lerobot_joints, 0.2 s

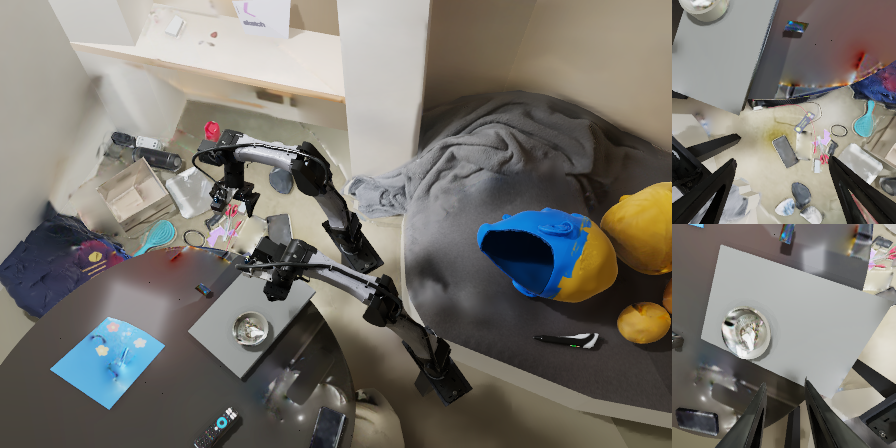R joints 124 132 140 -83 -12 -4, -308 158 133, -33 10 -94, 73 66 -19, 37. L joints 128 111 103 -88 -28 -89, -275 451 119, -31 -36 -88, -61 79 -11, 92. Camera -489 -466 1821, 23 38 -90, 85 -53 0
{"right_j1.pos": 124.4, "right_j2.pos": 131.7, "right_j3.pos": 139.9, "right_j4.pos": -82.7, "right_j5.pos": -11.6, "right_j6.pos": -4.2, "right_grip.pos": 40, "left_j1.pos": 128.3, "left_j2.pos": 111.4, "left_j3.pos": 103.2, "left_j4.pos": -87.8, "left_j5.pos": -27.5, "left_j6.pos": -89.1, "left_grip.pos": 100}

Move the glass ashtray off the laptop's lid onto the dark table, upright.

{"right_j1.pos": 127.3, "right_j2.pos": 141.4, "right_j3.pos": 150.8, "right_j4.pos": -82.8, "right_j5.pos": -15.2, "right_j6.pos": -4.9, "right_grip.pos": 40, "left_j1.pos": 132.1, "left_j2.pos": 120.7, "left_j3.pos": 110.4, "left_j4.pos": -88.3, "left_j5.pos": -37.5, "left_j6.pos": -101.3, "left_grip.pos": 100}
